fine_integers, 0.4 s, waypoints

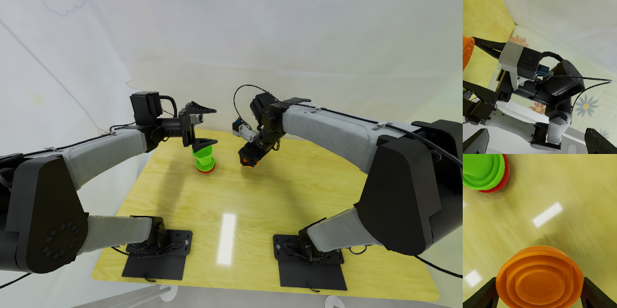R 275 -56 100, 11 32 -94, 78 -62 -12, 77. L 286 63 237, 11 -99 -6, 45 0 89, 92. Camera -45 -15 575, 57 5 -82, 5 -100 -3
27460,-5597,10000,-25996,-12175,-3469,7690,28584,6277,23736,15695,4618,-2755,9183

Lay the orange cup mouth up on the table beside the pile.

28338,-5599,5434,-28018,-12945,-1268,7268,28676,6277,23780,15736,4761,-2722,9220
